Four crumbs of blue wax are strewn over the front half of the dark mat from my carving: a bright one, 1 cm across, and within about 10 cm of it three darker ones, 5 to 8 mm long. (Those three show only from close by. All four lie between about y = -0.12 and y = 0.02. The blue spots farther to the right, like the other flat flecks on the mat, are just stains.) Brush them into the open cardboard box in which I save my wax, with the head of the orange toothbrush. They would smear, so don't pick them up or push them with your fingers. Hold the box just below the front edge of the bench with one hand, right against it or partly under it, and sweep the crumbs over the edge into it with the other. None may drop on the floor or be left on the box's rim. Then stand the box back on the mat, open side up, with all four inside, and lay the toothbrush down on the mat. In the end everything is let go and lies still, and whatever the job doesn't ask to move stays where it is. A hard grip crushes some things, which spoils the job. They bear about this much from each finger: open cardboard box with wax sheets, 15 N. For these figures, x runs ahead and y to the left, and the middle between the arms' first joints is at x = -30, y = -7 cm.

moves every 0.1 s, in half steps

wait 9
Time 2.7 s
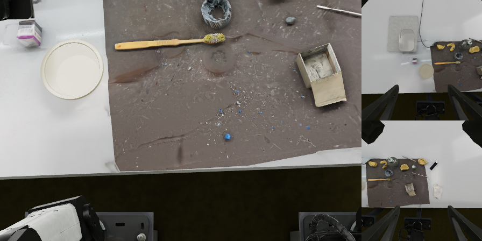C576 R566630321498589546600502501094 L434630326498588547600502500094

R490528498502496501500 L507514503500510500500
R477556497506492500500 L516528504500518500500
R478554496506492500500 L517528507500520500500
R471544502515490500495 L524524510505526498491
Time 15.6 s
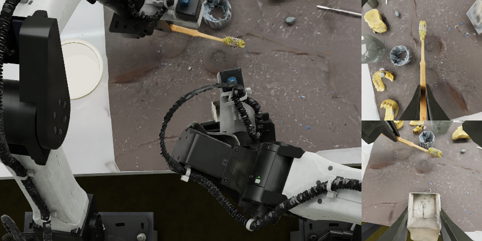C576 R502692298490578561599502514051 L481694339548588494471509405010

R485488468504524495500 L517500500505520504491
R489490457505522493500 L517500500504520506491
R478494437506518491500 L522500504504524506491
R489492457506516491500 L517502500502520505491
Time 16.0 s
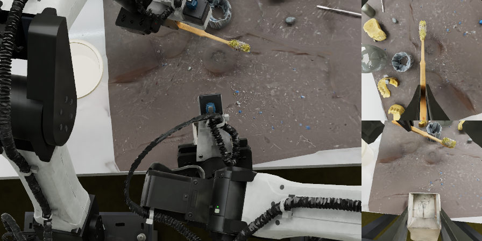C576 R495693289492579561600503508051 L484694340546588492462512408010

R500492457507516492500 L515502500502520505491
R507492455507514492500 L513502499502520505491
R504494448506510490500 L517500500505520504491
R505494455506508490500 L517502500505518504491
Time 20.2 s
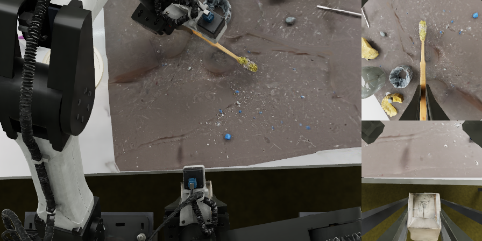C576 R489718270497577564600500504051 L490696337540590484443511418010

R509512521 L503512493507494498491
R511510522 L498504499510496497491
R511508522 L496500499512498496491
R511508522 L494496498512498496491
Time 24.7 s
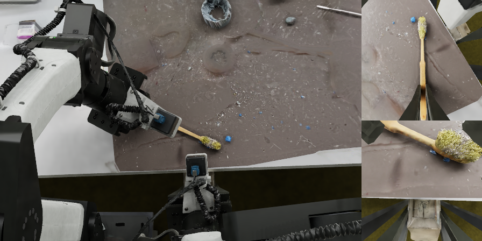C576 R490720275498577564600500504051 L472703302545589492457514411010

L483500489504492506491
L487500490504494506491
L487500490504492506491
L484500487504492506491
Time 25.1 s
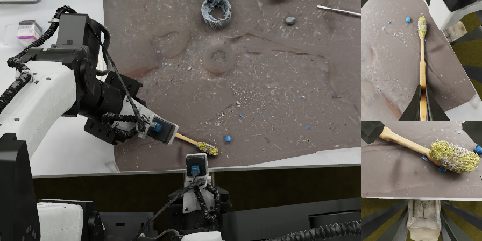C576 R490720275498577564600500504051 L470703300545589494459514410010

L484500487504492506491
L485500490502492505491
L486500486502492507491
L487500489502492507491
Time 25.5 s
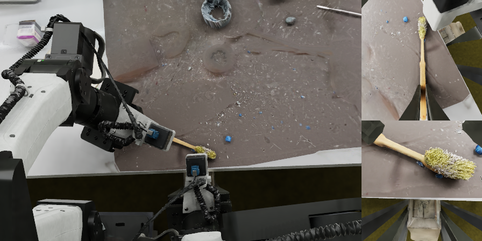C576 R490720275498577564600500504051 L469703298545589496461516409010

L490500494500494506491
L490500498500494506491
L490502498500496506491
L490502498500496506491
L490502498500496506491
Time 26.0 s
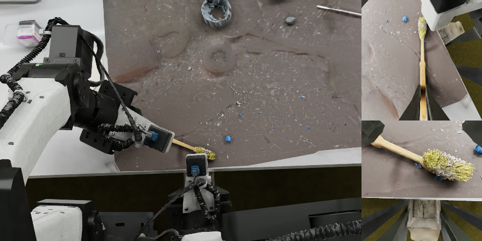C576 R490720275498577564600500504051 L469703297545589497462516409010

L493502497498496506491
L494502498
L494502498
L494502498
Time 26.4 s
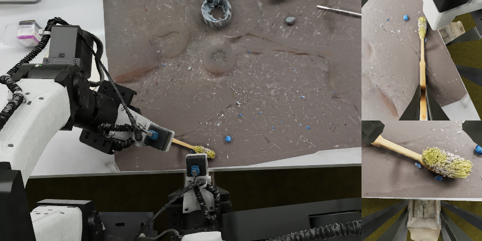C576 R490720275498577564600500504051 L469703297544590497463515408010

L494502498
L496502499
L496502499
hold
R497502501 L492500503501496503491
R495504502500502500500 L488498508501492503491
R492502503 L484498507501486503491
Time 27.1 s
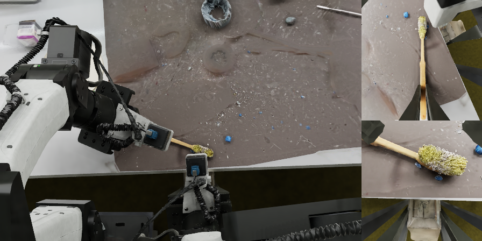C576 R490720275498577564600500504051 L467703298543590498465515407010

R490500504 L481498503500482500491
R491500505 L481498499501482498491
R493502506 L483498495501480498491
R496502505 L488498493499482497491
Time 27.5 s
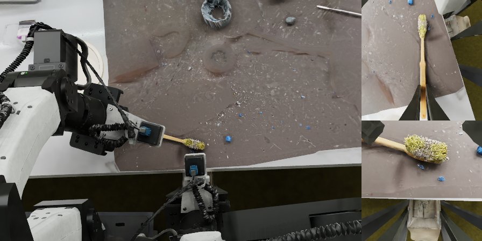C576 R490719275497577564600500504051 L463703298541591503474515404010

R496502505 L488498491500482496491
R496502505 L492500482500484496491
R496502505 L497502471500488496491
R497504503 L500500461499494497491
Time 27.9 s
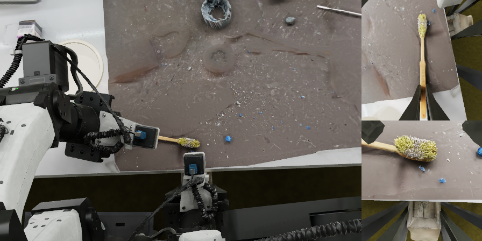C576 R489719275497577564600501503051 L461703296539592509482517403010

R499504502 L501502455
R502504501 L501504449495500496491
R504506501 L502504445493502495491
R504506501 L505502444493508495491
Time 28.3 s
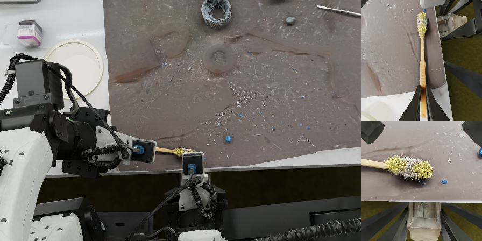C576 R489719275497577564600501503051 L459703290537592510485517402010

R504506501 L506502442493514495491
L509500456496514494491
L512498470497512492491
L513490484497510492491
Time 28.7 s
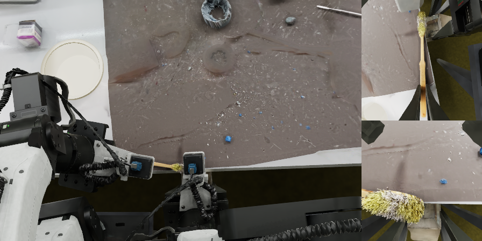C576 R489720275498577564600500503051 L458703285537593508482515403010

L514484493498506495491
L517476507500504496491
L517468522501504496491
R511500500 L523464546503504497491
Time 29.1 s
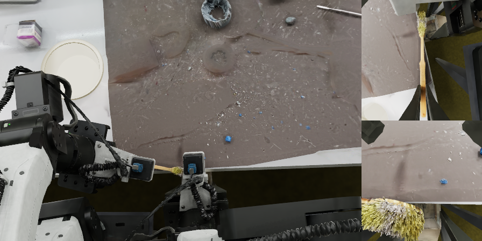C576 R489720275498577564600500503051 L458701285535594507480514403010

R522500500 L527466562
R522500500 L534474567501500496491
R517498500 L535480570
R504494500 L532482566509496495491
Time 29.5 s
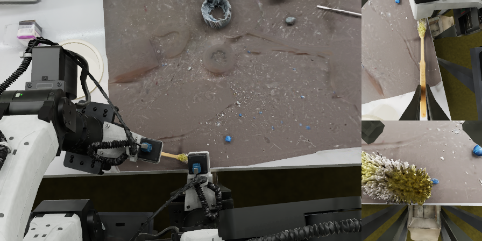C576 R492720276500577564600497503051 L461699291533595502478509403010

R501494498 L533482565513496494491
R501494498 L533484558511498494491
R501494498 L534486554510500491491
R501494498 L533486552510500491491
